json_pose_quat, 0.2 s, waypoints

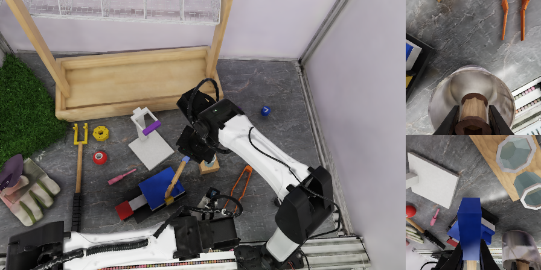R 282 -63 135, -2 27 -96, -47 -85 -23, 17. L 95 -85 83, 28 -18 -94, -51 -86 1, 32. Camera 5 -6 865, 42 -13 -90, -6 -99 11
{"right": {"position": [0.282, -0.063, 0.135], "rotation": [0.128, -0.962, 0.237, 0.042], "gripper": 0.017}, "left": {"position": [0.095, -0.085, 0.083], "rotation": [0.052, 0.951, -0.259, 0.161], "gripper": 0.032}}

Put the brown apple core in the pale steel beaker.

{"right": {"gripper": 0.000}, "left": {"position": [0.096, -0.083, 0.074], "rotation": [0.047, 0.951, -0.260, 0.160], "gripper": 0.028}}
